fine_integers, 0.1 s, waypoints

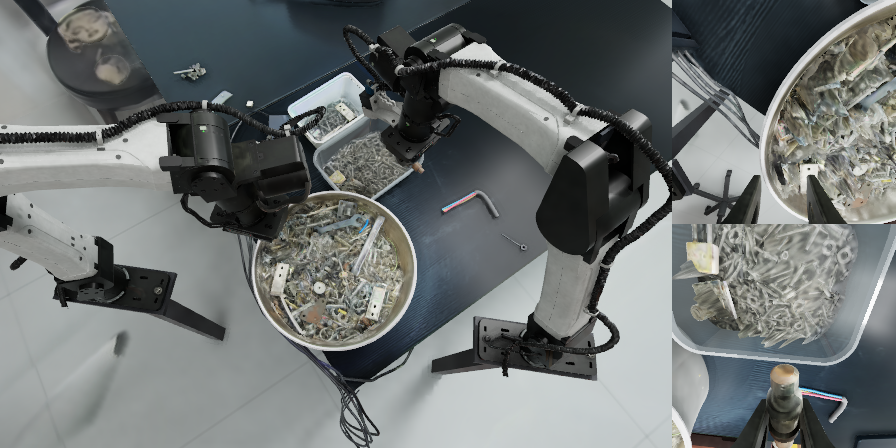R 287 -118 126, 2 0 -100, 80 -60 1, 22. L 104 100 147, 4 -10 -99, -14 -98 10, 32. Camera -118 -46 770, 37 5 -93, 14 -99 0
28744,-11812,12553,28071,13982,236,2196,10373,10035,14698,30310,-2164,661,3240

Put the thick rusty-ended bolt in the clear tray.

34849,-9693,11380,29077,12562,1631,0,4822,7258,14789,29705,-566,353,3272
